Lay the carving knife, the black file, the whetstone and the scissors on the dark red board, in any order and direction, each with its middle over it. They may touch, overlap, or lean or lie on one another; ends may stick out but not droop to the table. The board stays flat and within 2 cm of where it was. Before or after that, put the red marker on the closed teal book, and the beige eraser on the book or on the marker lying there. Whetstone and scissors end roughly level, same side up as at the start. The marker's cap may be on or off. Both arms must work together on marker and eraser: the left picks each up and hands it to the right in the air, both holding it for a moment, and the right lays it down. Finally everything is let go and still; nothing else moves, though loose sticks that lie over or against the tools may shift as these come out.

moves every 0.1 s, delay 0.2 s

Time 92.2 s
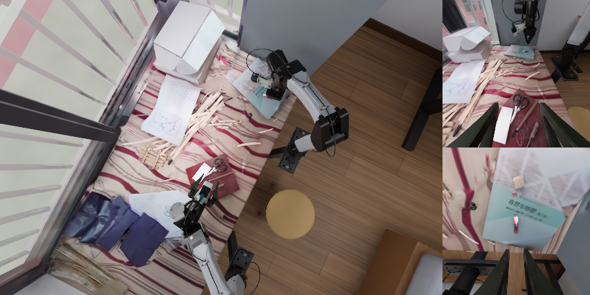C586 R556756331498600503541499591024 L491737235539540583590502456065

hold
hold
hold
hold
hold
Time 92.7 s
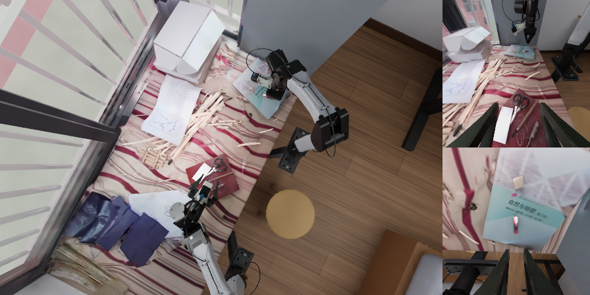C586 R556756331498600503541499591024 L490737235539540583590502456065

hold
hold
hold
hold
hold
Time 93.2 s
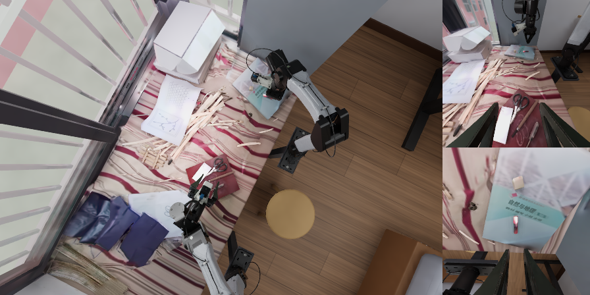C586 R556756331498600503541499591024 L490737235539540583590502456065

hold
hold
hold
hold
hold
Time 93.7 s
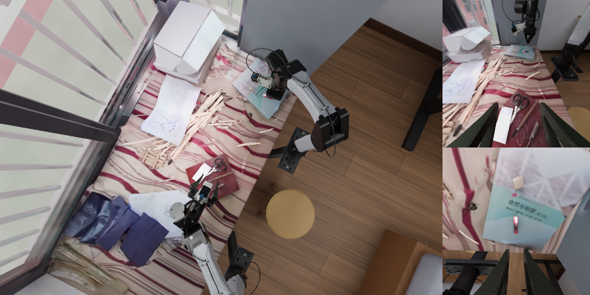C586 R556756331498600503541499591024 L490737235539540583590502456065

done
